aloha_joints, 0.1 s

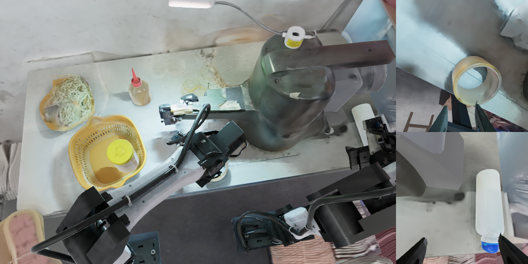R joints -75 87 50 -27 -37 -73, 182 -513 93, 67 -19 -71, 2 -96 27, 86. L joints -57 95 71 -57 -5 -94, 188 -49 93, 16 -8 -98, 59 -79 16, 30. Camera -18 17 874, 38 -7 -92, -16 -99 1
[-1.002, 1.666, 1.236, -0.998, -0.080, -1.643, 0.33, -1.312, 1.526, 0.874, -0.469, -0.645, -1.281, 0.94]

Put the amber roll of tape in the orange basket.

[-1.002, 1.666, 1.236, -0.998, -0.080, -1.643, 0.33, -1.288, 1.615, 0.963, -0.381, -0.592, -1.211, 0.94]
